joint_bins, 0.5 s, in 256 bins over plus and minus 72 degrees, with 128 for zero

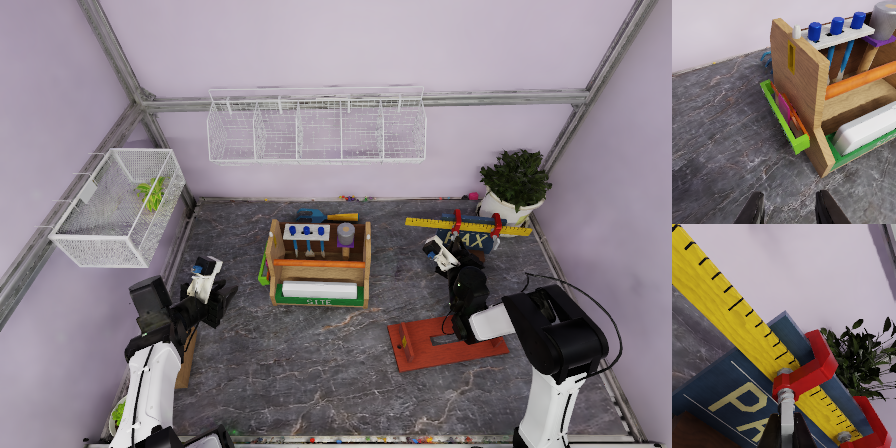R joints 14 115 40 74 22 -52, 485 -248 129, 99 -14 0, -9 -59 80, 5. L joints 25 68 39 -14 45 33, 332 327 167, 78 -42 -47, -48 -88 0, 29. Camera -60 60 872, 64 1 -77, 0 -100 -2

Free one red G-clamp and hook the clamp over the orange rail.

128 128 128 128 127 42 0 128 128 128 128 128 128 83
